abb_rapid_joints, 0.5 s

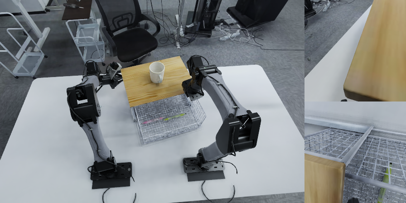R joints 8 86 78 -66 0 79, 316 -182 169, 26 4 -96, -91 -32 -26, 0. L joints 10 124 88 -18 60 50, 509 170 107, 42 -80 -42, -88 -47 1, 14. Camera -127 26 854, 52 -2 -85, -7 -100 -1
T_ROB_R: MoveAbsJ [7.8,86.1,78.1,-65.9,0.3,78.9], vmax, fine, tool0;
T_ROB_R: g_MoveTo 0.0;
T_ROB_L: MoveAbsJ [9.6,123.9,88.1,-18.1,60.0,49.9], vmax, fine, tool0;
T_ROB_L: g_MoveTo 13.9;

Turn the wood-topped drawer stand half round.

T_ROB_R: MoveAbsJ [6.5,93.8,86.1,-64.8,1.1,70.3], vmax, fine, tool0;
T_ROB_L: MoveAbsJ [12.0,116.6,77.4,-23.3,63.4,60.1], vmax, fine, tool0;
T_ROB_L: g_MoveTo 0.0;
